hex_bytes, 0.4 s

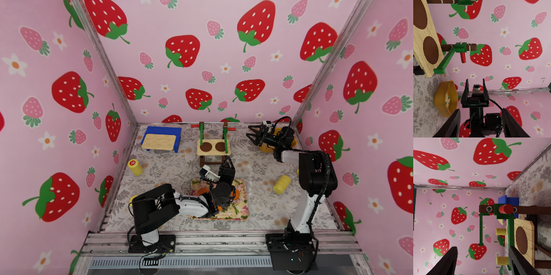R 229 677 605, -87 -1 49, 0 100 3, 62. L 93 662 404, 17 -5 98, 1 -100 -5, 51. Camera 893, 0 77 64, 100 0 0

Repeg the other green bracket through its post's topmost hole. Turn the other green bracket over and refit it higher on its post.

8FE9278B87F868D82E59179663092B80F8BD800784
